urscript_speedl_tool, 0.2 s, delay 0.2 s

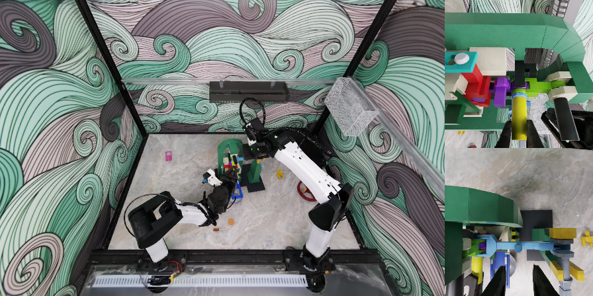R 119 631 496, -15 86 49, 98 7 17, 29. L 52 688 453, 33 -2 94, -1 -100 -1, 16. Camera 887, 0 76 64, 100 0 0

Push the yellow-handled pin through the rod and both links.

speedl(in_tool([0.000, 0.000, 0.000, 0.00, 0.00, 0.00]), a=5) # right
rq_move(172) # right
speedl(in_tool([0.020, 0.002, 0.003, 0.00, 0.05, 0.00]), a=5) # left
rq_move(160) # left
